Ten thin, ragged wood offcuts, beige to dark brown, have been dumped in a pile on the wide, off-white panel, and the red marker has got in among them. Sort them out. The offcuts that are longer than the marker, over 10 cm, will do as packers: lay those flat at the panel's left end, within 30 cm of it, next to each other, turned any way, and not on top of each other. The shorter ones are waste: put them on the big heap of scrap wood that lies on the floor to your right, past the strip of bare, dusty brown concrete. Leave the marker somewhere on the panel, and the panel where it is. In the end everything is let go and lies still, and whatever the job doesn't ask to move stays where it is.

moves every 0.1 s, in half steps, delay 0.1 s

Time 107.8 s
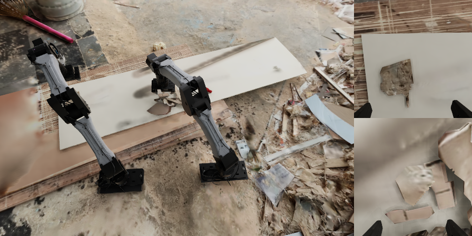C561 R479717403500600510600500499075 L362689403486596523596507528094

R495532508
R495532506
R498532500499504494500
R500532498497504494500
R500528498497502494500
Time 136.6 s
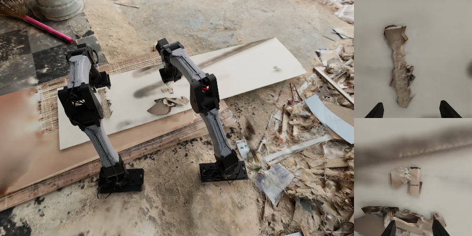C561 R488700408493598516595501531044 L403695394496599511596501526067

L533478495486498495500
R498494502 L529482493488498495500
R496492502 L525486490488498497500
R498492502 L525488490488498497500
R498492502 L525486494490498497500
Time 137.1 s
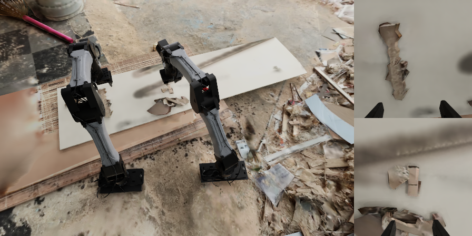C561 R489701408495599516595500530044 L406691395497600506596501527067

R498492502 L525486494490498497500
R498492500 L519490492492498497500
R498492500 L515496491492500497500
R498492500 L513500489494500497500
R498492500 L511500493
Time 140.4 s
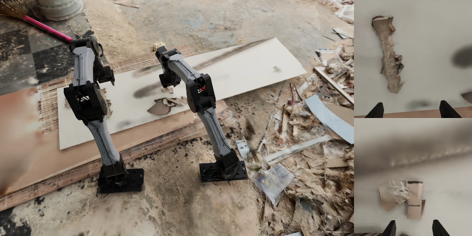C561 R487714411496599513596500529044 L410689394499600502596500527067

R511560491489502493500
R511558491489502493500
R511558491489500493500
R511552491488500495500
R509534493492500495500
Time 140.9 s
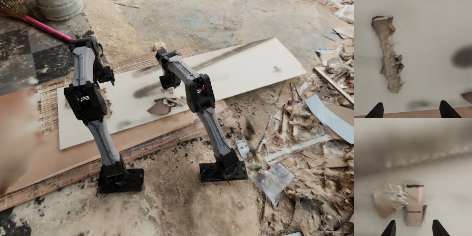C561 R488718410498599510596499529044 L410689394499600502596500527067

R506512497
hold
hold
R502500498500500500495
R502500498500500500495
R502500498500500498490
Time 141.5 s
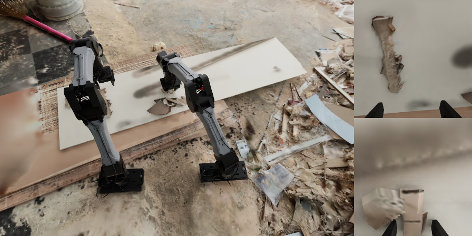C561 R488721410498600508596500528041 L410689394499600502596500527067

R504500500500500498490
R506500501500500496490
R508498501500500496490
R508498501502500496490
R506498503502500498490
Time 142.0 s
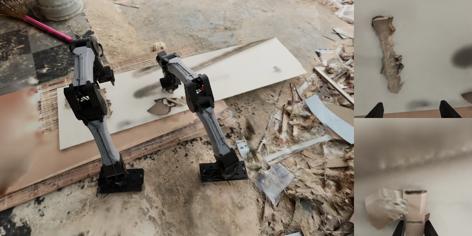C561 R488721410497600508596500529023 L410689394499600502596500527067

R506500501500500496490
R508498503500502496491
R508498501500500498492
R506498501500500498495
R506500501500500498495
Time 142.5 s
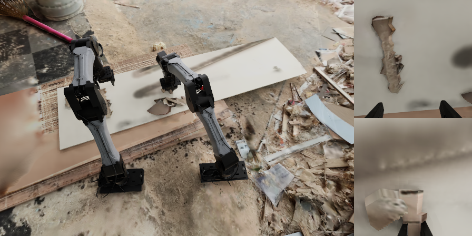C561 R488721410498600509596500529015 L410689394499600502596500527067

R504474498502500500505
R506450499506500503500
R506410497510500503500
R501372494513500507500
R488376497515498511500
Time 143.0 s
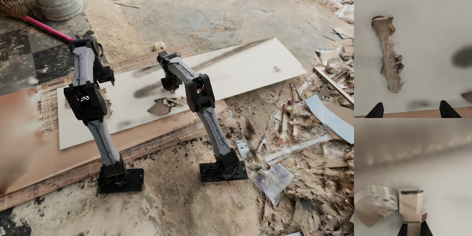C561 R491720409501600508596496528016 L410689394499600502596500527067

R476394502515498515500
R474426504513498515500
R474450502509498513500
R474456500507496513500
R474456500507496513500
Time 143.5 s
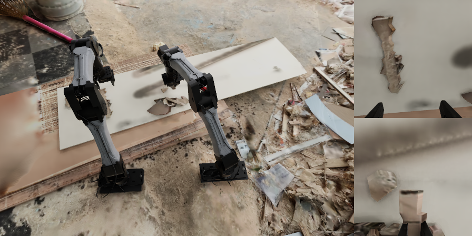C561 R492711409501599511596496527016 L410689394499600502596500527067

R476458500507498513500
R480462502507498511500
R484474503505498508500
R486492501
R490504499
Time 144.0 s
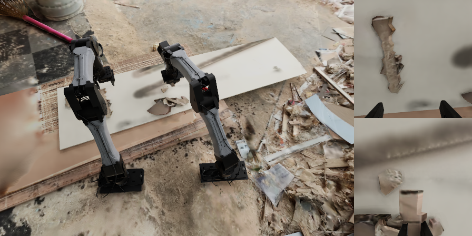C561 R491704410497599515596499527016 L410689394499600502596500527067

R494508497
R498508500
R500510500
R502510500
R502508502
R502508502
R502508502
R502508500
R502508500
R529508491498502498500 L518504500500510500517
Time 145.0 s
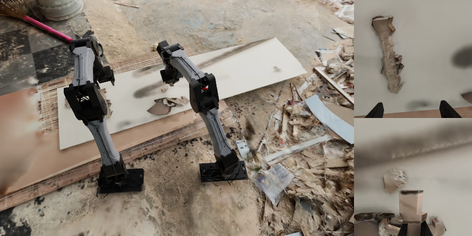C561 R489704409496599515596500528016 L410689394499600502596500527067

R558508481498504498500 L536506499500520500517
R581504471498506500500 L552508499500528500509
R569478486506506503500 L547504496500526500500
R566460500511504507500 L545496496502528500500
R565464496513502507500 L545490494504528500500
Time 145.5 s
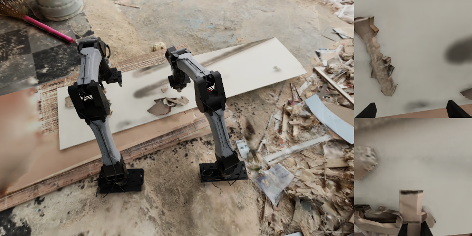C561 R500709403500600508597498525016 L416691395499600500599501517084

R576478479508502505500 L553490493504532498500
R560484481 L545486492506528499500
R561482487506500503500 L547482494508528499500
R566484486506500503500 L547482494508530499500
R579486473 L553482493508534499500
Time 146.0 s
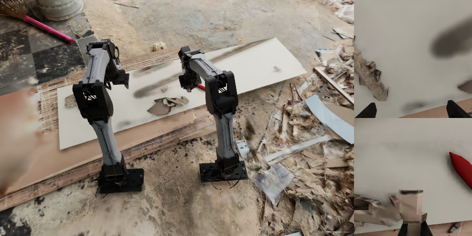C561 R512707401498599511598499521016 L424694395500600500600500500084

R566484478504500502500 L545484494506528499500
R566482480506500503500 L545484492506528499500
R564484480506500503500 L545484494508528499500
R575488468504500502500 L553486491508532499500
R562486477 L547484492506528499500
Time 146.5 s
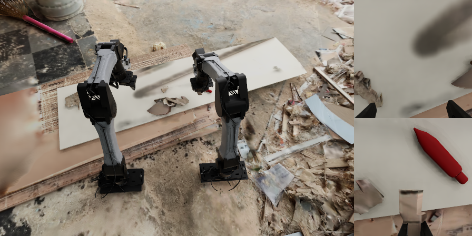C561 R528706395499599511598500518016 L433695395500600501598500481084

R564486478504500502500 L547482494506528499500
R566488476504500502500 L545484494508530499500
R575492466502500502500 L551486494508534499500
R563490471 L545486492506528499500
R563490473504500502500 L545484492506528499500
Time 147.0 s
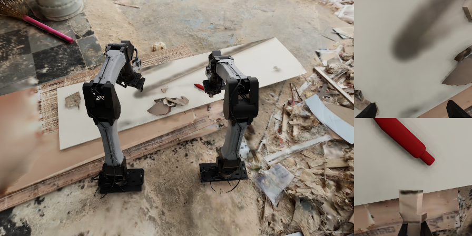C561 R543706391499599510599500513016 L443695396501600503593500463084

R565490472 L545486492506528499500
R573494464502500502500 L553488493506532499500
R561492471 L545488492506528499500
R561492471 L545490492504528498500
R563494469502498502500 L545494492504530498500
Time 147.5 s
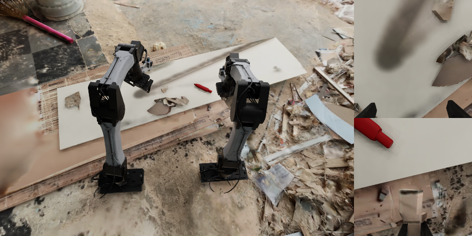C561 R557705386499599510600500509016 L452695396501600505585501448084

R571494464 L551496492504534498500
R559492469502500500500 L545496494504528498500
R557492467 L545498496504528498500
R559494465502498502500 L547500496504530498500
R570494462 L553502497504534498500
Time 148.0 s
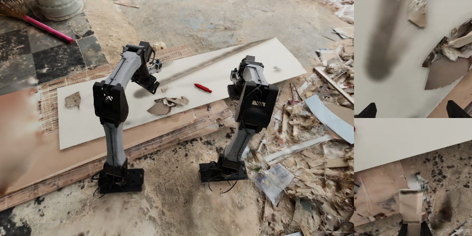C561 R570705382499599511600500507016 L460695395502600506575502434084

R559496465500500502500 L544502498502528498500
R555496465 L546504500502528498500
R555496467500496502500 L548506502502528498500
R567494464500498502500 L554506501504532500500
R557494469 L548504498502528500500
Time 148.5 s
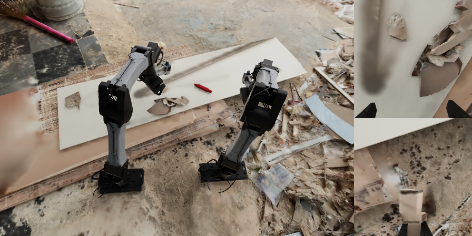C561 R585705377500599511600500503016 L469696395503600507562504422084

R557494473500498502500 L546504498502528500500
R559498473498498504500 L546504500504530500500
R569502468 L550506498504534500500
R555508471495500506500 L542506498502528500500
R553510469495498506500 L544504500502528500500
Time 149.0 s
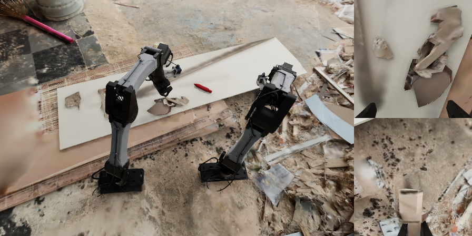C561 R598703373502599513600498500015 L477697395504600508548505413084

R555508469495498506500 L546504502504530500500
R567506468497498506500 L550506498504532500500
R555506471497500506500 L543506494502528502500
R551506470497498506500 L545506496502528502500
R553506471495498508500 L544506498502530502500
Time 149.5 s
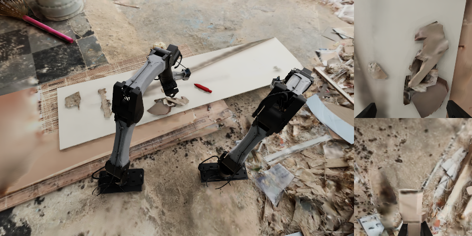C561 R614703367503599512600498495015 L488698396506599510531508405084

R565506468497498508500 L549506496502534502500
R551508470497500508500 L537506489500528504500
R547512466495500508500 L537508489500528504500
R549512468495498510500 L539508489500530504500
R563514467497500508500 L547508492502534504500
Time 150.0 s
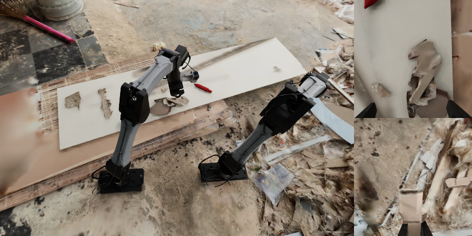C561 R628703362504599511600497493015 L497699396508599512514510402084

R549514468497500508500 L537508489500528504500
R543526466497500510500 L519506488498518504500
R545532470497500510500 L501504490498508504500
R557542471497500508500 L497502492498504504500
R540538473497500510500 L497502494
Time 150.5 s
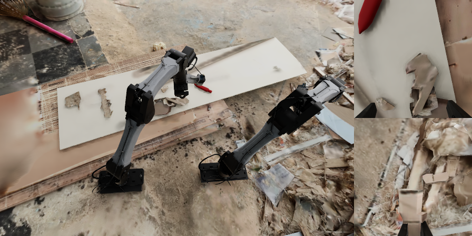C561 R642706358504599511599497491015 L503700396509599512501512401084

R531552473497502510500 L494502495
R526562478497500508500 L494502495
R530578481497502508500 L496500498
R527564486
R523568488
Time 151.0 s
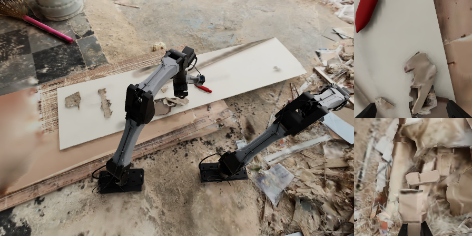C561 R650716354501600509599500488015 L503700395508599511500511401084

R519570492502502500500
R517568493
R509572491
R499558488499500506518
R495540490499498506518
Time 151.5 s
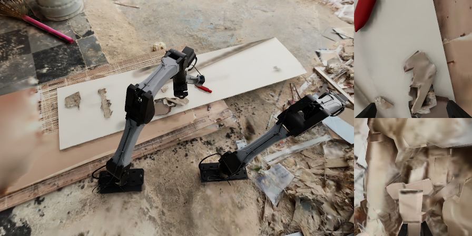C561 R654726353504599510599498486018 L503700395507599511500511401084

R491526489499498506512
R489522489499498506500
R487522489497498508500
R485522489497500508500
R485490487497500508500
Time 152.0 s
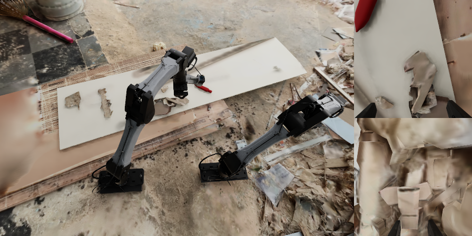C561 R655728353504599510599497487033 L503700395508599511500511401084

R485458487495500508500
R481428490495500506500
R480400496496500502500
R478396498496500500500
R468382503496500498500
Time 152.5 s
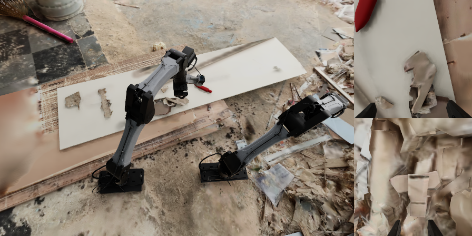C561 R652724351498600507599503487033 L503700395508599511500511401084

R459374508495500493500
R457380512495500493500
R446386515495502493500
R443398511495502493500
R443408507495504493500
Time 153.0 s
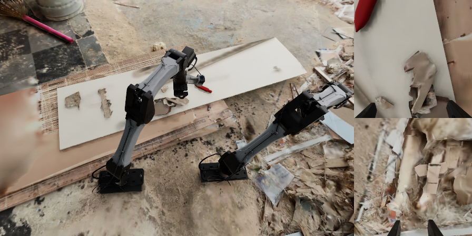C561 R646711353497600505599503488033 L503700395508599511500511401084

R454428500494504495500
R460440498494506497500
R464448497494506497500
R462448497494504497500
R464444499496504496500
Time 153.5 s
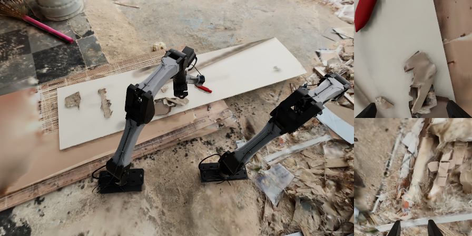C561 R638702355498600502599503488033 L503700395508599511500511401084

R470444499497504494500
R474448498497504494500
R474454496496504496500
R476456496498502496500
R476454496499502494500
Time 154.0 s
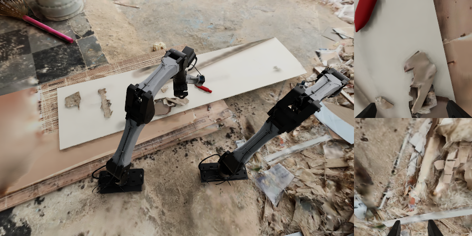C561 R634698356497600501599503488033 L503700395508599511500511401084

R478454496499502494500
R482458496499502494500
R486462497499502494500
R490466495499504494500
R490466495499504494500
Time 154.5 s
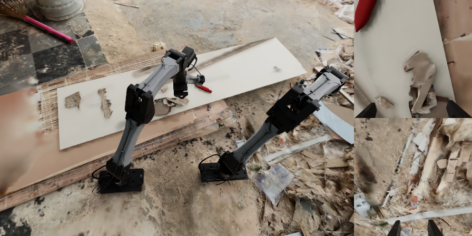C561 R632697356497600501599503488033 L503700395508599511500511401084

R490466495499502494500
R492468497501502494500
R496476498
R500490498
hold
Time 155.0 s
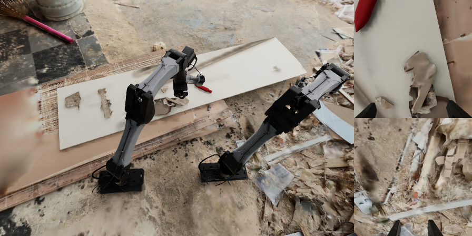C561 R631692356500600501599500487033 L503700395508599511500511401084

R502504502
R502504502
R502504502
R502504502
R502504502
R502504502
R502504502
R502504502
R502504502
R502504502 L505530494496504504500
R502504502 L509558491491506509500
R502504502 L509566489489506509500
R502504502 L509572489489508511500
R502504502 L509556491493508507500
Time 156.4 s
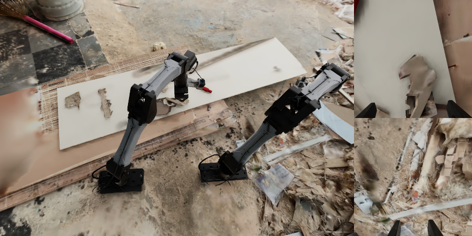C561 R631692355500600500599500486033 L503708394504600506499506400084

L507546495495508506500
L504532496498506504500
L502534496497504506500
L501534494495504506500
L501534494495504506500
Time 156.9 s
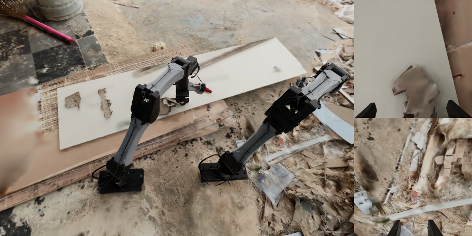C561 R631692356500600501599500486033 L504715394502600503496503400084

L501530494496502504500
L500518496
L502514498
L500518496498502504500
L501524494496502504500
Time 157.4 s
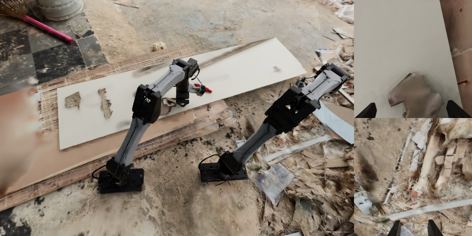C561 R631692356500600500599500486033 L504719394501600502496502400084

L499522494496502504500
L501512494
L502502496
hold
hold
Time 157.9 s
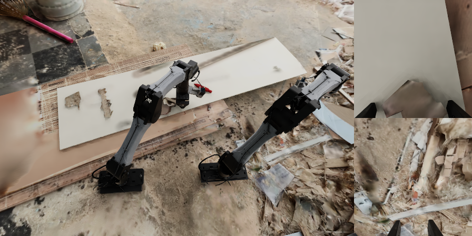C561 R631692356500600500599500486033 L504722394499600500496500400084

hold
hold
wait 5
L498500500500500502495
L498500500500500502495
L498500500500500500490
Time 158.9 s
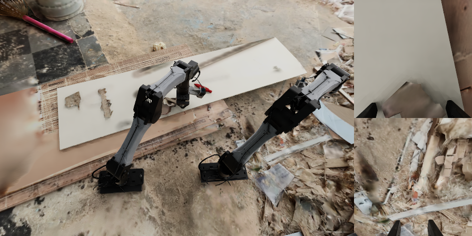C561 R631692356500600500599500486033 L504722393499600500495500400081

L498500498500500500490
L498500498500500500490
L498500498500500500490
L498500498500500500490
L500500500500500500490
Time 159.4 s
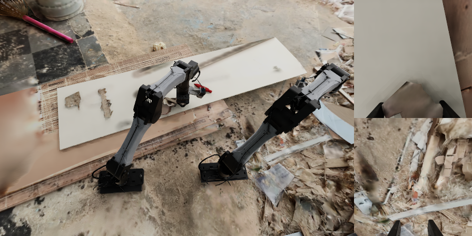C561 R631692356500600500599500486033 L504722394499600500495500400063

L500498496498500500490
L500498496498500500490
L500498496498500500495
L500498496498500500495
L500472496502500498495
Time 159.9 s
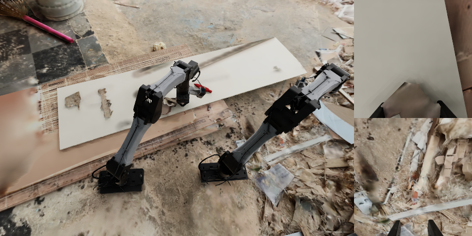C561 R631692356500600500599500486033 L504722394499600501494501400059

L500444498507500495505
L500402498513500489500
L502362502519500486500
L505378507519500486500
L507416509515500487500
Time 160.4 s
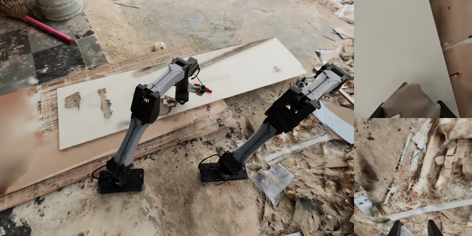C561 R631692356500600501599500486033 L503715393500600502494502400059

L505458507509500493500
L506482505504500496500
L506484505
L505484507504500496500
L505484507504500496500
L505484507504500496500
L505484507
L504488504
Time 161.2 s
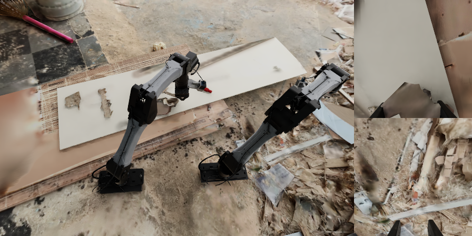C561 R631692356500600501599500486033 L504706393504600508495508400059

L502492502
hold
hold
R471500506500492500523 L476498496500490498500
R443500513500486500523 L453498492500480498500
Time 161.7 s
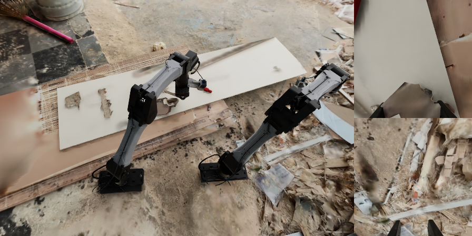C561 R631692356500600501599500486038 L504705394504600509495509401059

R414500517500482500512 L434498492502470498500
R435484512502486496500 L451496508504472496500
R441474513507486493500 L446502515506468497500
R439478513507486493500 L441510513504466496500
R421488509505484494500 L428514502502462498500
